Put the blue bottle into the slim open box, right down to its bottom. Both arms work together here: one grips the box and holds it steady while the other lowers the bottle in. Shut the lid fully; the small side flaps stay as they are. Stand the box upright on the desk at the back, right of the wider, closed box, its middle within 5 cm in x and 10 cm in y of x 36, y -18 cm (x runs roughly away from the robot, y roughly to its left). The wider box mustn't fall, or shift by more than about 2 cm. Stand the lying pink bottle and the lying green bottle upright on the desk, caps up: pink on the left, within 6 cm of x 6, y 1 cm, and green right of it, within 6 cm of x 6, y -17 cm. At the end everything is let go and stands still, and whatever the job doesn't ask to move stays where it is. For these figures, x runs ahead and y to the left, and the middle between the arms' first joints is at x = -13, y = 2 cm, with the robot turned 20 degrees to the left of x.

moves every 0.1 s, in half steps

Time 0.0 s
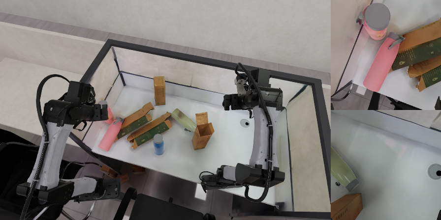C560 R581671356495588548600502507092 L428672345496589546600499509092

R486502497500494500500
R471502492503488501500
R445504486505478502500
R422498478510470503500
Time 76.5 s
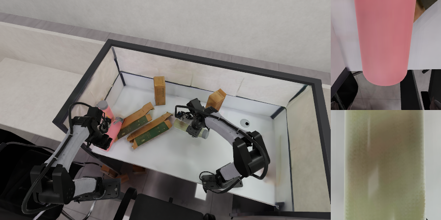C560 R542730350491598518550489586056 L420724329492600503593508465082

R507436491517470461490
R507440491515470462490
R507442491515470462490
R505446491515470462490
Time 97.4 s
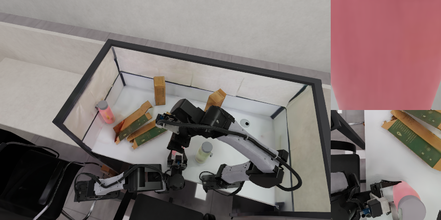C560 R511672316453587512530503595092 L520738327510500599599501490057

L500512500
L500512500
L500510500498502501525
L500510500498502501525
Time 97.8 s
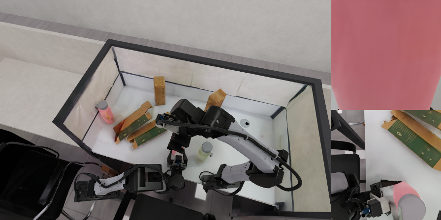C560 R511672316453587512530503595092 L520738327510500600600501490070

L500510500498502501520
L502506499
L502506499
L502504499
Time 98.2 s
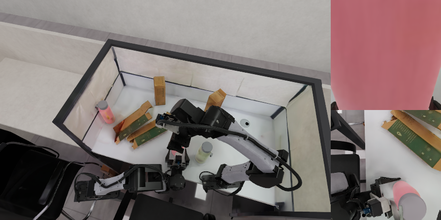C560 R511672316453587512530503595092 L520739327510501600600501490080

L502504499
L500504500
L500504500
L502504499
L502504499
L500504500
L500504500
L500504500
L500504500
L500504500
hold
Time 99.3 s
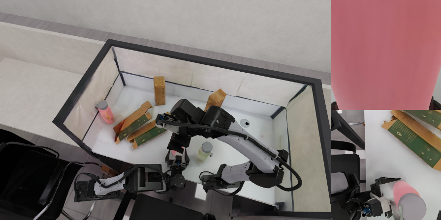C560 R511672316453587512530503595092 L520739327510501600600501490080

hold
hold
hold
L499498492498506501500
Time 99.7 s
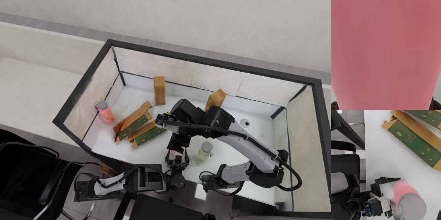C560 R511672316453587512530503595092 L520739327510501600600501490080

L498494484498508501500
L494480468495516498510
L492470454494524500510
L489460442492530497506
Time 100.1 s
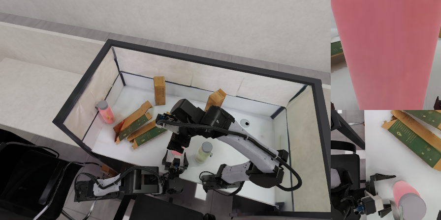C560 R511672316453587512530503595092 L518739322518504598598505482090

L489456440491532493500
L494460459492522490500
L495462465493516488500
L490468470494514491500
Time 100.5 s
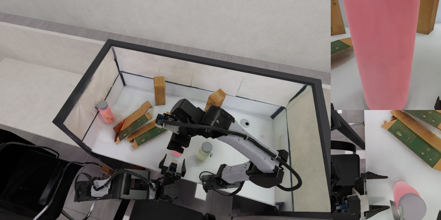C560 R511672316453587512530503595092 L516735314530508595595504470091

L486468467493512494500
L493470477495508493500
L494468481495504489500
L491474484496502491500
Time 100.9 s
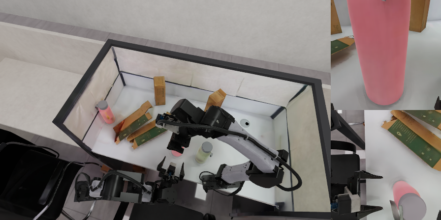C560 R511672316453587512530503595092 L515733310535511593594504465091

L491476484497502493500
L491474484496500491500
L488476487497500493500
L488472487498498490500
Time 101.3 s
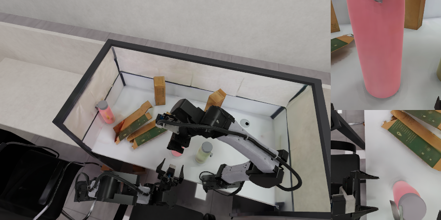C560 R511672316453587512530503595092 L514732307537513592593504463091

L487474490498498490500
L489476494499496492500
L489478500499494492500
L491480504501494491500
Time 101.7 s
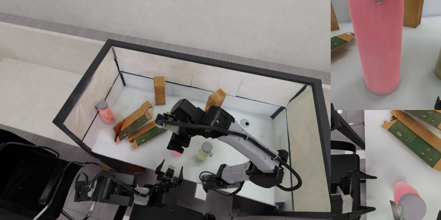C560 R511672316453587512530503595092 L514732306537514592592504462091

L494476502501494491500
L494478502501496493500
L494476502503496492500
L494476502503496490500
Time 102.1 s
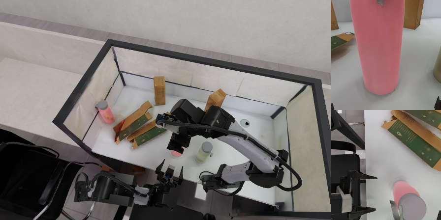C560 R511672316453587512530503595092 L514731306538514592593501462091

L493480503503496497500
L491484504
L491484504504496498500
L491484504
L491484504
